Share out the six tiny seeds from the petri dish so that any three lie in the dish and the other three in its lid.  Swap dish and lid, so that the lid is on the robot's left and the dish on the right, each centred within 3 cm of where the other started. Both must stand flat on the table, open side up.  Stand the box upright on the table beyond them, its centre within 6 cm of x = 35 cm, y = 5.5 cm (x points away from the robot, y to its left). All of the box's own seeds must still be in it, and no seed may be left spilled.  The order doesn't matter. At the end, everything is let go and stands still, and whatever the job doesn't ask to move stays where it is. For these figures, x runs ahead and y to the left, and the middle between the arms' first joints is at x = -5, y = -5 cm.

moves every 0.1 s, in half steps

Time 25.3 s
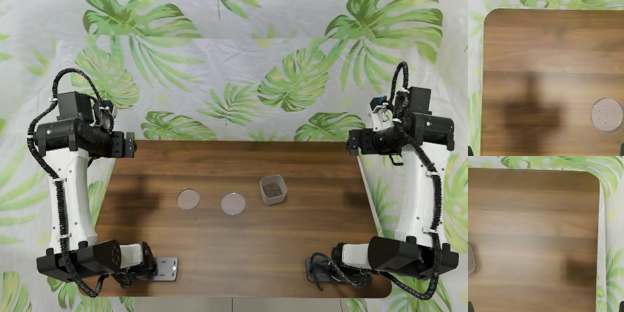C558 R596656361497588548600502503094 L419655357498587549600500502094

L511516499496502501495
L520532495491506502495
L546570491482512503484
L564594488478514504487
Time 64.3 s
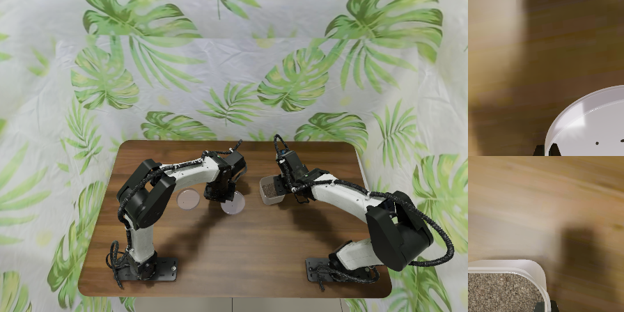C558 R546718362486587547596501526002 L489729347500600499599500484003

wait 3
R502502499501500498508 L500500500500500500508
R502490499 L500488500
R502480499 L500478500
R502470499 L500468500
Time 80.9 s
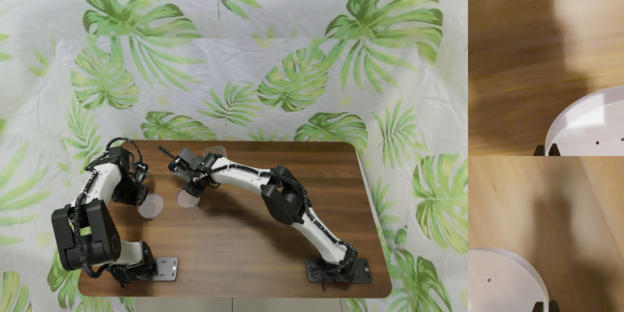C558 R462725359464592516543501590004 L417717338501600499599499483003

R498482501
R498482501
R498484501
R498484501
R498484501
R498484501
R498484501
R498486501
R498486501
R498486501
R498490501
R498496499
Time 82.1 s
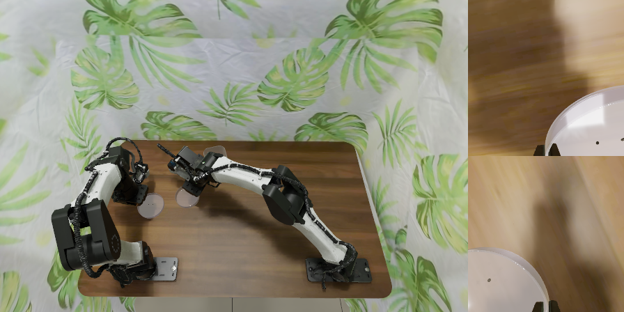C558 R462723359463591516543501590004 L417717338501600499599499483003

hold
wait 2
R513494500500500500505
R523484499
R562482495 L515500504
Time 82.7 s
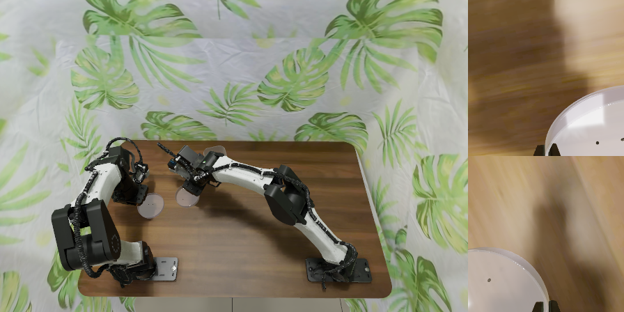C558 R463721358462591517543501590004 L417717338501600499599499483003

R596488493 L532500511
R623500494 L565498525
R631504509 L596498536
R630510511 L616504544
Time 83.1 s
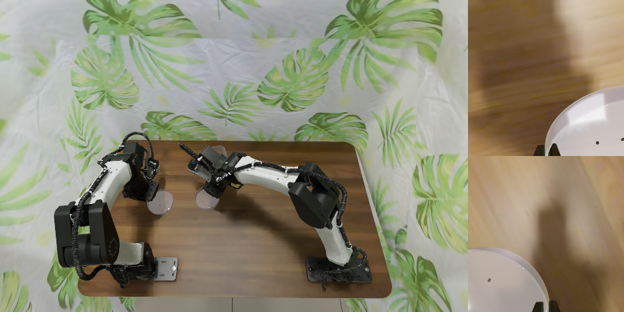C558 R484718356466592517545500589004 L428716343500600501598500478003

R627514506502494507500 L626514545496490499500
R606530500502492507500 L610544538494486498500
R590544497500490506500 L590564535496484499500
R549558498500490506500 L551572523498484499500
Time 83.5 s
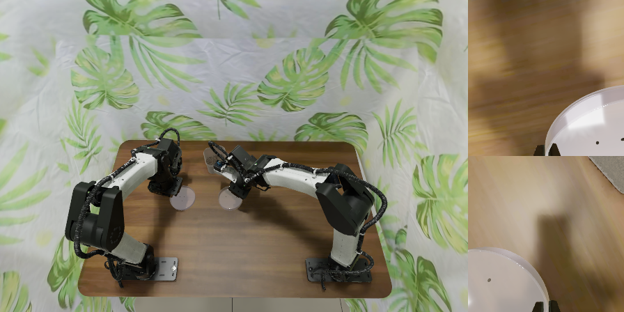C558 R504720356466592518547500588004 L445720348500600499598500478003

R517564499500490506500 L526568518500486500500
R496554499500490506500 L512556510502490499500
R492548500498492506500 L507554498498494499500
R497546497497492503500 L505546489496496501500
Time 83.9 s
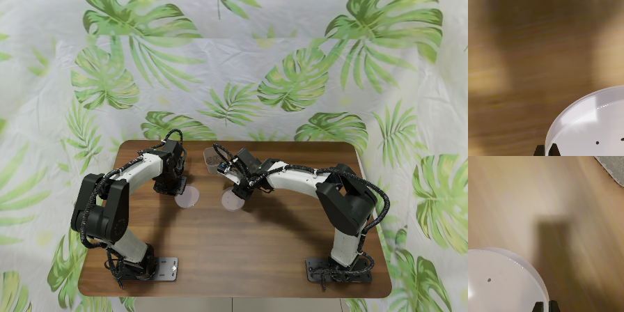C558 R504722357463590521545499589004 L447725351501600501598500483003

R502548492494492500500 L505538489494498500500
R505550489492494498500 L504532487494498500500
R507550490493494496500 L504530485492500500500
R508550488491494495500 L503530482491500502500
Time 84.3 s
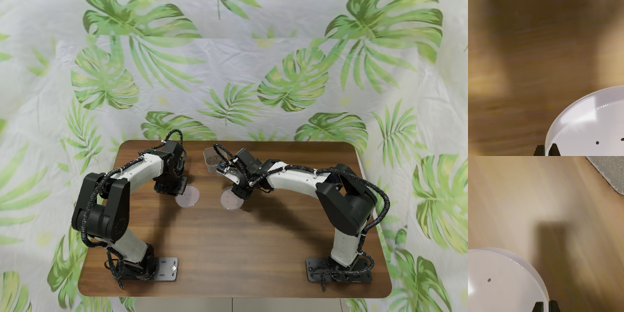C558 R503722357461590521545498589004 L447726352501600502599500483003

R510552488491494495500 L504530480491500502500
R510546488491496495500 L503526482493500502500
R509534492495498496500 L503514488
R504514499 L501506498
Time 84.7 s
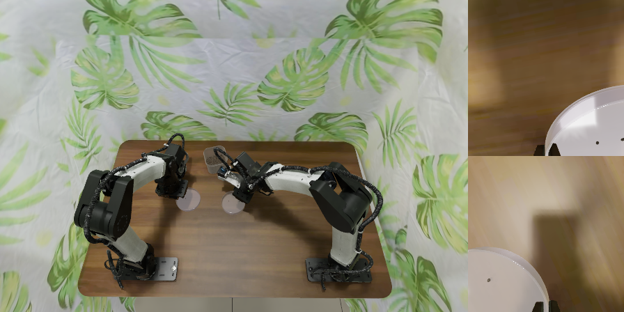C558 R504728355462591517543501590004 L447729350500600499599500483003

R501504502
R502504501
R504504501
R504504499
R504504499
R504504499
R502504499
R504504499
R504504499
R502504499
R502504499
R502504499
R502504499
R502502501
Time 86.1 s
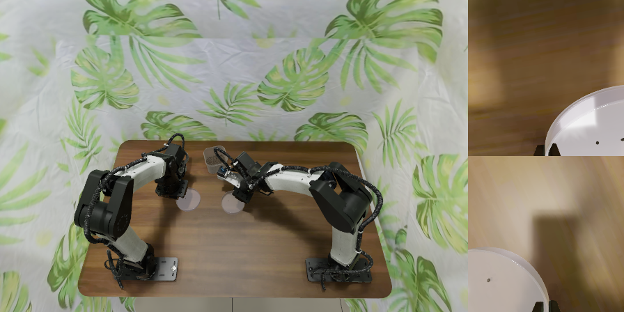C558 R504728355462591517543501590004 L447729350500600499599500483003

R504504499498500499524 L501502498498500499519
R502502499498500499524 L501502498498500499519
R502498501500500500515 L501498498500500500513
R495490503 L504498499
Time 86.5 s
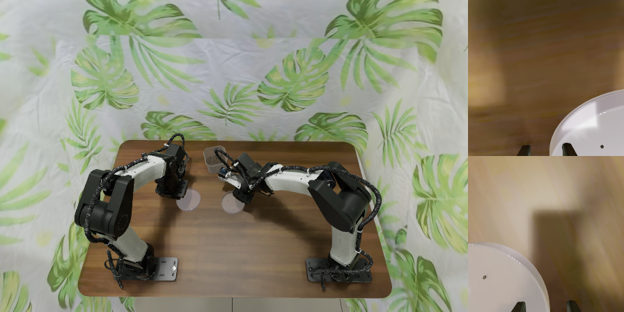C558 R505729355463591517543501590027 L447730350499600499599501483021

R495492503 L503498497
R495492503 L502498499
R495478503 L502486499
R495464503 L504472499
R502434501 L502438499
R507402498 L502406499
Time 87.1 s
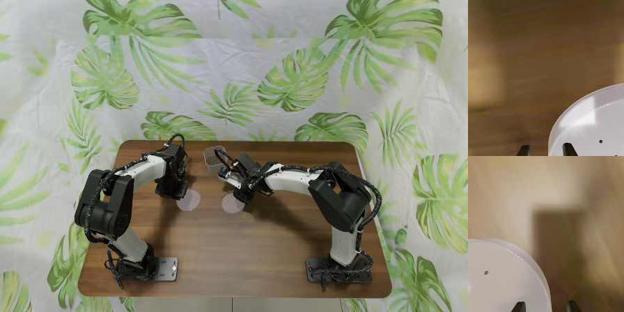C558 R506728354465592515543502590027 L447728349499600497599500483021

R514376496 L503378505
R521360494505500506500 L502364507505500497500
R523382492505498506500 L499384498
R524412488 L496410486
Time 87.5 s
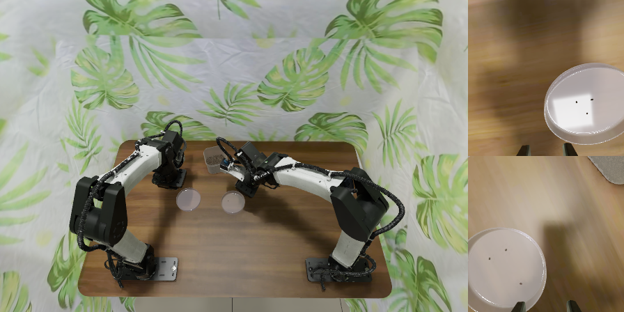C558 R508713355463591517544501590027 L448714352500600499599499483021

R518446487 L493440481
R510462488 L494454486
R500462494 L495458494
R496460499503498505500 L498458501509500498500
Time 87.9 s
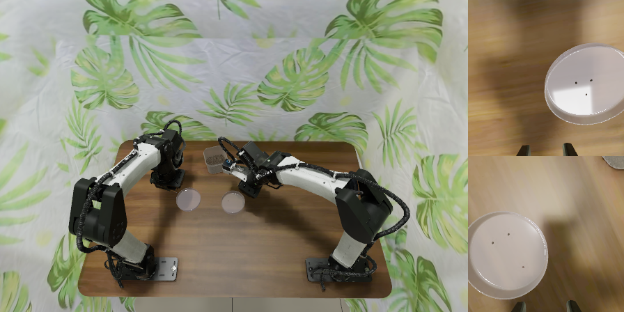C558 R511712353465593515543501590027 L447711350500600496599500483021

R494458500504498507500 L499464504509500498500
R493458502504498507500 L499480502
R493462502504498507500 L498494501
R494472500503498505500
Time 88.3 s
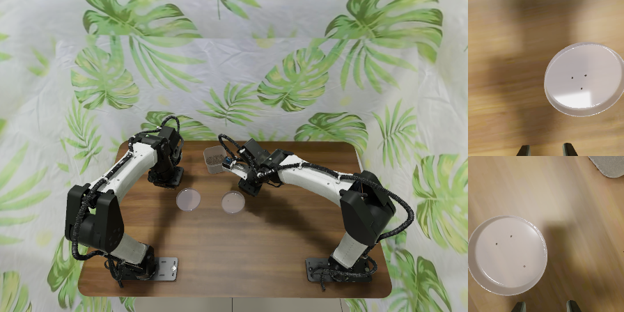C558 R510708353463592517543500590027 L447707350501600499599499483021

R496488499
L501504502
R501504496 L501504502
R501504498 L501504504
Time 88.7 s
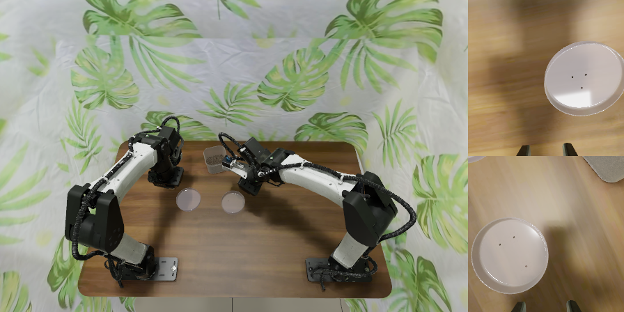C558 R510707353463591517542501591027 L447707350501600499599499483021

R500504500 L499502504
L499502504
L501502504
L501502502
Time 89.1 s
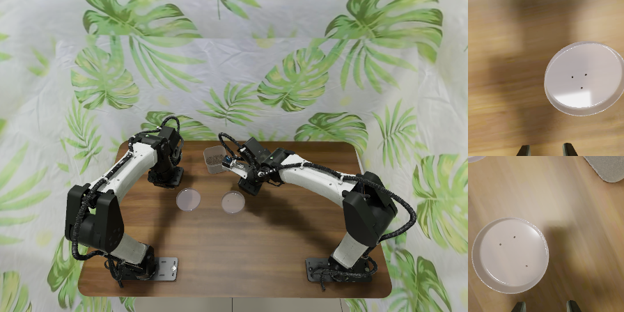C558 R510707353463591516542501591027 L447707350501600499599499483021

L501502502
L499502504
L499504504
L499502502
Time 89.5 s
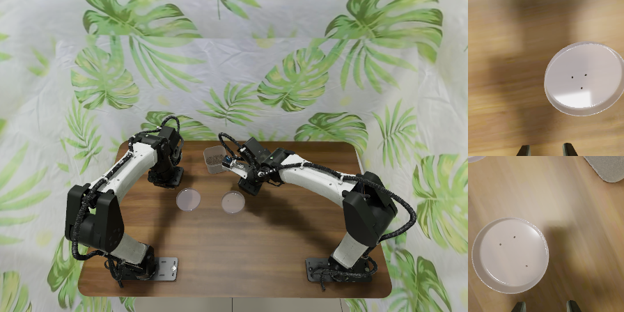C558 R510707353463591516542501591027 L447707350501600499599499483021

hold
hold
hold
hold
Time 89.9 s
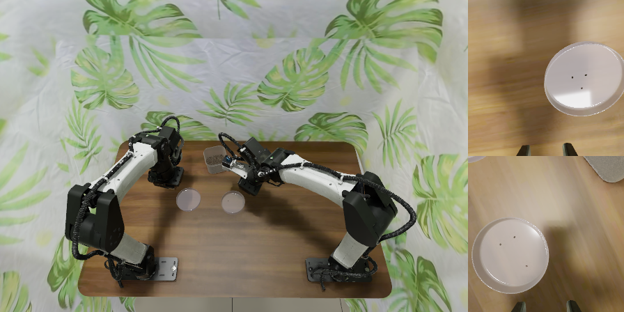C558 R510707353463591516542501591027 L447707350500600499599499483021

done
